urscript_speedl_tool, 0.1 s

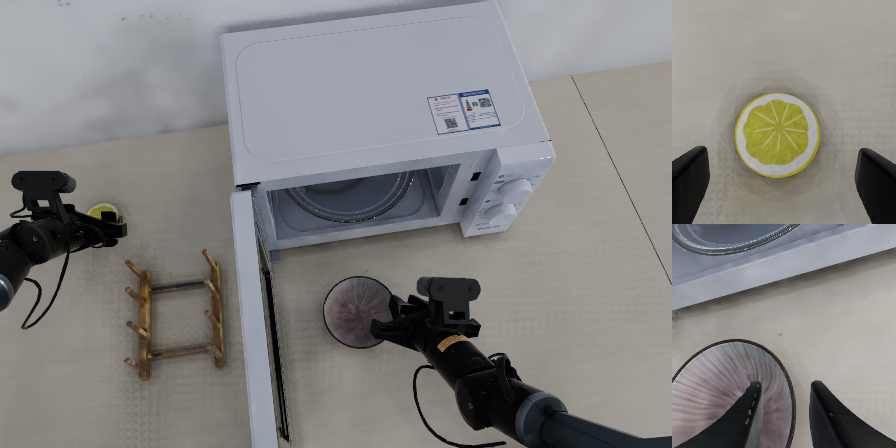R 103 792 235, -34 66 68, 92 37 10, 24. L -405 821 382, 0 83 56, 100 0 0, 80. Camera 886, 0 91 42, 100 0 0

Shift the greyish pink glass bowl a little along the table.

speedl(in_tool([0.000, 0.000, 0.000, 0.00, 0.00, 0.00]), a=5) # right
rq_move(193) # right
speedl(in_tool([0.000, 0.000, 0.000, 0.00, 0.00, 0.00]), a=5) # left
rq_move(51) # left
